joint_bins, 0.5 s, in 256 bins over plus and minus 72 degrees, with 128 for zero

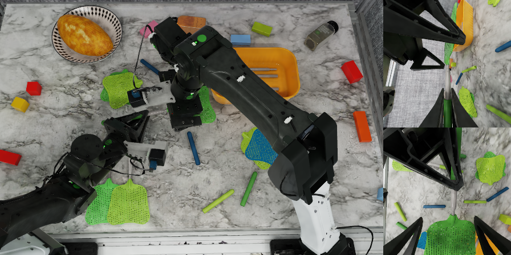R joints 40 125 122 -79 -15 -62, 318 23 152, -7 27 -96, 97 24 0, 91. L joints -34 81 16 52 2 77, 308 91 144, 79 -57 -20, -29 -7 -95, 12. Camera 6 -4 850, 36 -2 -93, -2 -100 2

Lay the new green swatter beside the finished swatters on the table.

129 129 130 128 128 129 255 128 128 128 128 128 128 0
